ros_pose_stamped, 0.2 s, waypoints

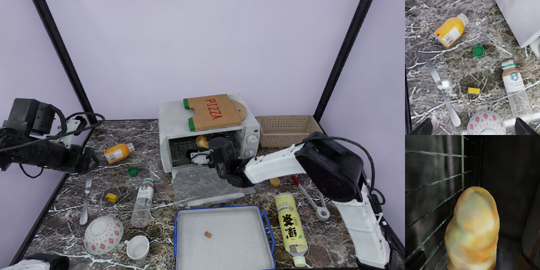R 446 -20 107, 95 17 -28, 27 5 96, 85. L 251 357 236, 56 -13 -82, -20 -98 1, 79. Camera -159 22 684, 75 0 -66, -2 -100 -2
right_pose: {position: {x: 0.4462, y: -0.0195, z: 0.1066}, orientation: {x: 0.511, y: 0.614, z: 0.462, w: 0.386}}
right_gripper: {position: 0.0848}
left_pose: {position: {x: 0.2505, y: 0.3569, z: 0.2360}, orientation: {x: 0.949, y: -0.096, z: 0.297, w: 0.037}}
left_gripper: {position: 0.0791}

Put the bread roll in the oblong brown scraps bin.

right_pose: {position: {x: 0.4494, y: -0.0195, z: 0.1057}, orientation: {x: 0.511, y: 0.614, z: 0.461, w: 0.386}}
right_gripper: {position: 0.0859}
left_pose: {position: {x: 0.2505, y: 0.3569, z: 0.2360}, orientation: {x: 0.949, y: -0.095, z: 0.297, w: 0.037}}
left_gripper: {position: 0.0795}
